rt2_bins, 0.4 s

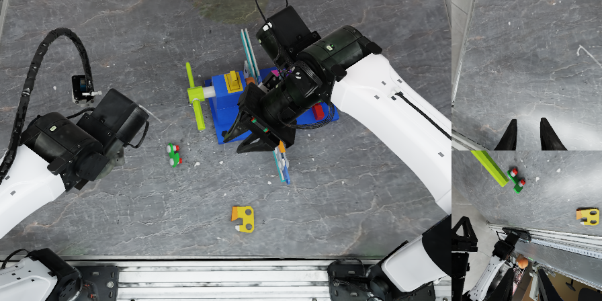R 228 -20 199, -25 61 -76, -44 -76 -47, 27. L 241 244 152, 42 35 -84, 21 -94 -28, 26. Camera 3 6 815, 32 -1 -95, -1 -100 1

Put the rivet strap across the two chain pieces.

0 128 155 94 107 83 158 186 127 128 127 129 129 129 186
